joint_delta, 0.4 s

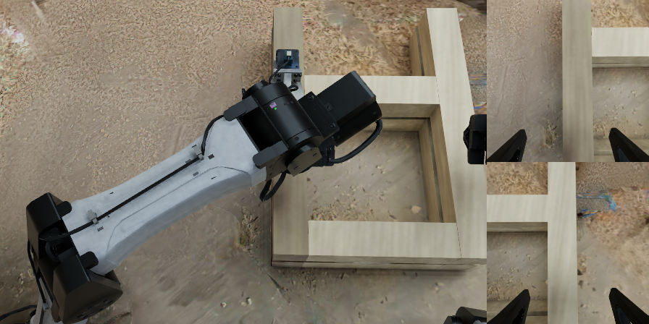R joints -10 68 66 -60 -4 -8, 283 -345 209, 48 -1 -88, -2 -100 0, 84. L joints -59 118 120 -77 -24 -55, 288 -37 204, 46 1 -89, -2 -100 -2, 84. Camera -1 -1 859, 36 3 -93, 0 -100 -3

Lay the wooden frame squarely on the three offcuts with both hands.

R500500496500499498501 L498497502500500497501
